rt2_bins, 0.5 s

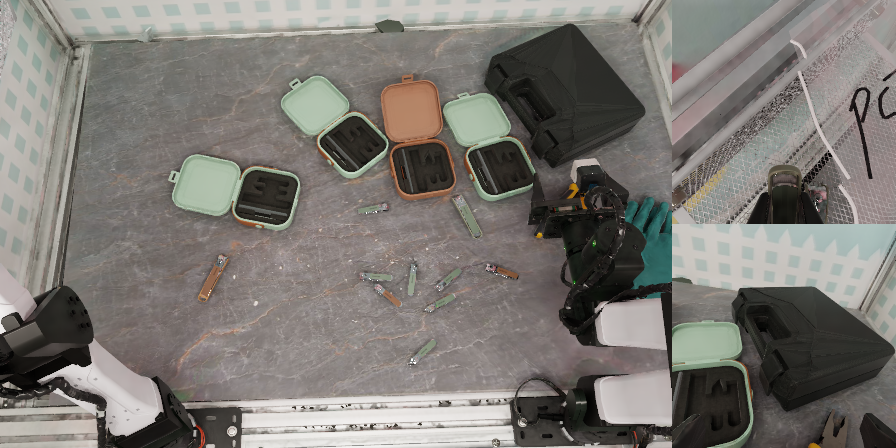R 353 -317 103, 98 -6 -19, -2 -98 18, 91. L 351 529 389, 44 59 -68, 70 -70 -16, 17. Camera -20 47 880, 37 1 -93, -3 -100 -2

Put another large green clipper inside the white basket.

0 128 128 128 128 128 128 0 128 128 128 128 128 128 248
